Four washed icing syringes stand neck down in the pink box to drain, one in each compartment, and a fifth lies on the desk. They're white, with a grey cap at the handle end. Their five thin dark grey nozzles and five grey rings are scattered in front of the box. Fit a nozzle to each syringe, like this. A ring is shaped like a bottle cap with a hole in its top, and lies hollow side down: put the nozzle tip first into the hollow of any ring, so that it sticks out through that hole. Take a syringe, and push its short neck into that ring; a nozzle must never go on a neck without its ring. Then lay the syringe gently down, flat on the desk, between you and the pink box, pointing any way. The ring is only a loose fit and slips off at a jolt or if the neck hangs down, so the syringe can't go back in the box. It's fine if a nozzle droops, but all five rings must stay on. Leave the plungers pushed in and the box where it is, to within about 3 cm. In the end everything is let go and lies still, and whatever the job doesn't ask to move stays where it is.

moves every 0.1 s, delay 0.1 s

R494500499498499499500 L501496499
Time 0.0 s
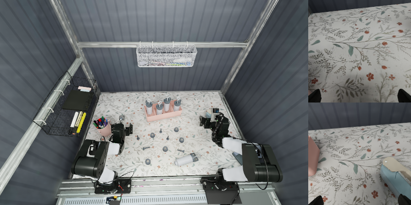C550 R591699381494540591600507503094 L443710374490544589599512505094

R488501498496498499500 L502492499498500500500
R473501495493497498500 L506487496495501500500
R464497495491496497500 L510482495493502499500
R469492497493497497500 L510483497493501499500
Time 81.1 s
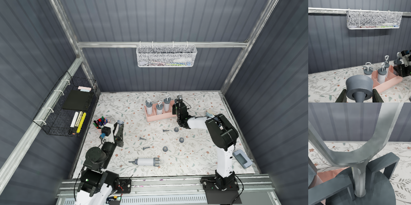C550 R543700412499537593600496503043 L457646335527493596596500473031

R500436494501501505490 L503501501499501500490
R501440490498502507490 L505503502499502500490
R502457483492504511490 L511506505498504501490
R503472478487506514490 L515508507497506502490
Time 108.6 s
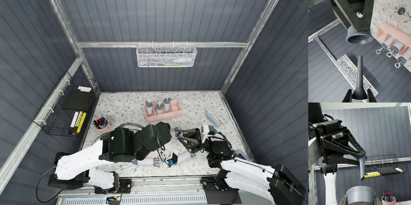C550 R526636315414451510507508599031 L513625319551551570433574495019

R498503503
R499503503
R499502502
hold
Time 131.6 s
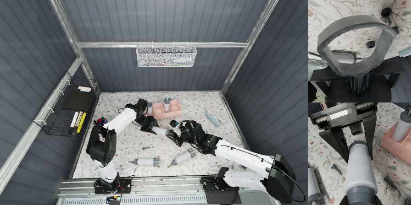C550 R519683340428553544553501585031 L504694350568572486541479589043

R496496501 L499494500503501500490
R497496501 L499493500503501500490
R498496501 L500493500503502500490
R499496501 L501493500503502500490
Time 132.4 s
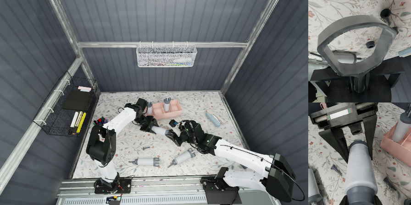C550 R518683340428553545553500585031 L504693350567573486541478588043

L501496499
L502497499
L502499499
L502499498
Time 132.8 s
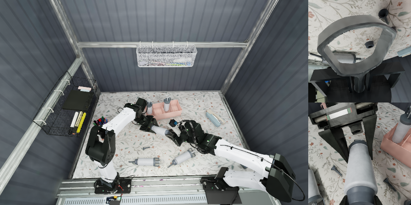C550 R518682340428553545553500585031 L503692351567573488541477588043

L502499498
L502499498
L502500498
L502500498
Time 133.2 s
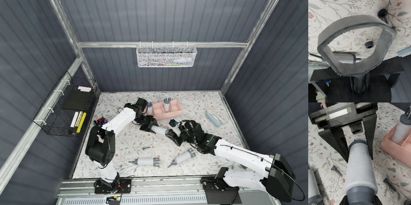C550 R518682340428553545553500585031 L503692351567574488542476588043

L502500498
R501500500500500500532 L502500498
R501500500500500500532 L502500498
R506499496499500499520 L499500500
R514505490496500496500 L493502506
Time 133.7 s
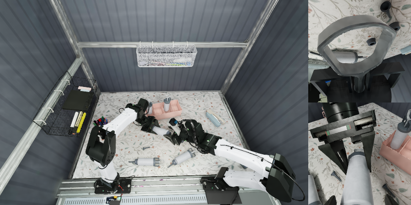C550 R517679342426548547553499585062 L506692348567573486544476586043

R523501483495500495500 L489506509500498502490
R531496478495499495500 L487509510499498503490
R534498478494499493500 L485519511498500508490
R533503479492499491500 L483529514497501513490
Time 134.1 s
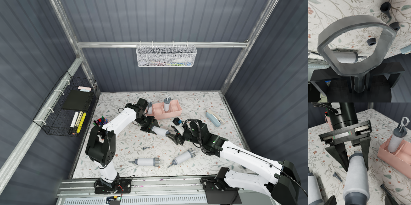C550 R521672339425544548553499585062 L504692349567573486544476586043

R525515483490498488500 L481541517496503519490
R520524487489497486500 L478549518496504524490
R515529489489497487500 L480539514497502520490
R512531491489497487500 L481538511498502521490
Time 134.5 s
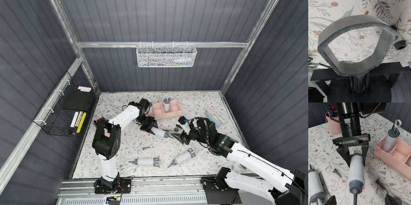C550 R526668338426547548553497585062 L501701352556580480550486585043

R510531493489497487500 L481538510499502522490
R510530495489497486500 L483541511501502523490
R510529496489497486500 L485543508503501522490
R511529496490497487500 L487538506504500519490
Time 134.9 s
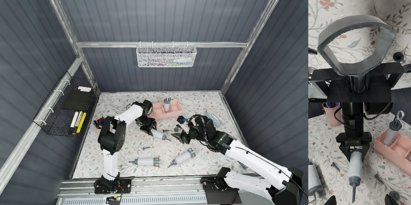C550 R527671339428552546552497585062 L499709354544587478554494584043

R511530495489497487500 L488534507505498516490
R511530494489497486500 L488532506503497514490
R511528494489497486500 L489530505502497512490
R511527494489497486500 L490527505501497510490
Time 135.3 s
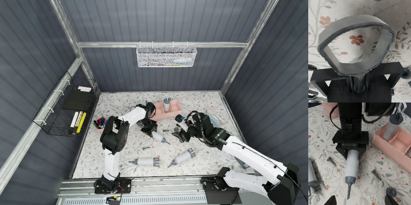C550 R528674342432560543550495586062 L498717354532593482557496582043

R513528493489497487500 L492526503501497509490
R513529493488497486500 L492524502500497508490
R513529492488497486500 L493524501500497508490
R512528492488497486500 L493522502499497508504
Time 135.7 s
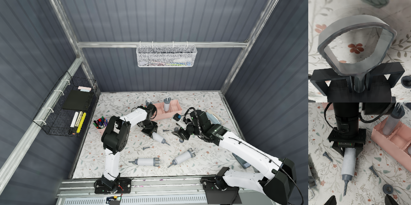C550 R528676345436566541549493587062 L498720354529594484557496582043

R513528491488497487500 L492520502499497508500
R514528491488497487500 L491518502499497507505
R514528492488498486500 L491516502499497507500
R514527491487497486500 L491515502499497506507
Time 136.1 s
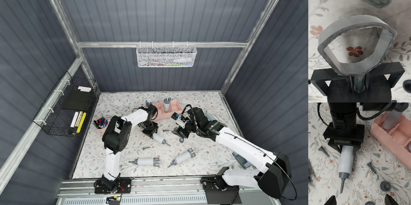C550 R529679347440570538547493588062 L499721354528595485557496582043

R514527491487497486500 L490514501499497506500
R516527491488498486500 L491512501499497505509
R516528490488498486500 L493507501499498504500
R517528490488498486500 L495505501499499503514
